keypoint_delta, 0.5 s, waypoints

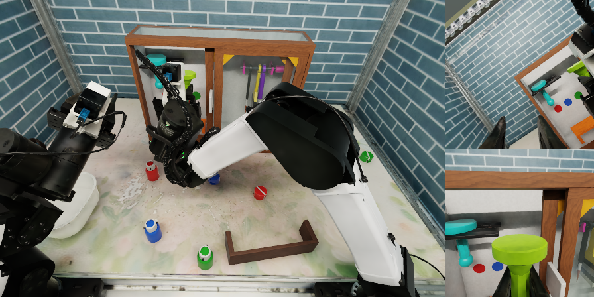R -81 273 511, 13 -19 97, 99 1 -13, 18. L -220 224 387, 19 -35 92, 82 57 5, 37. Camera 522, 2 68 74, 100 -3 0

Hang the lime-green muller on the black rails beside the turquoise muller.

R500505506517501497482500502 L500500500504501500496496499
